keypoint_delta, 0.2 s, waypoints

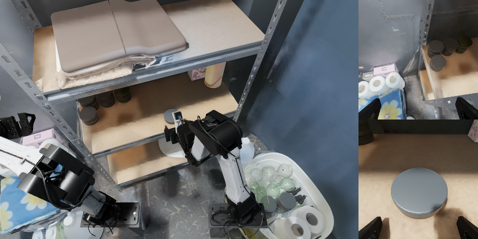R -13 836 532, -33 39 86, 93 0 36, 94. L -513 552 370, -9 59 80, 99 -3 14, 95. Camera 1195, 0 83 56, 100 0 0

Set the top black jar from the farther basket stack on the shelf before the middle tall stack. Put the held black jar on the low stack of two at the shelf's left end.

R517459475519508517536507491 L516508466464515502472510464
